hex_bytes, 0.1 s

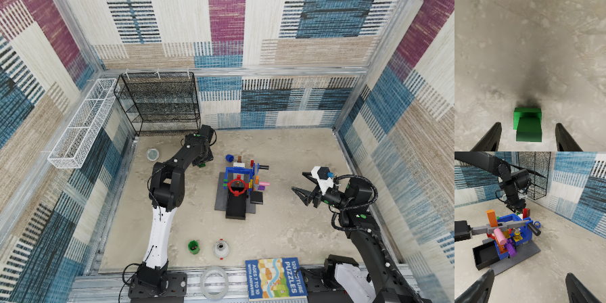R 250 691 399, -74 21 63, 65 1 76, 73. L -146 876 631, -13 94 32, 93 1 37, 54. Camera 915, -2 79 62, 100 2 0

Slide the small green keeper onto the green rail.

80080080080080080033780380080580080080067B
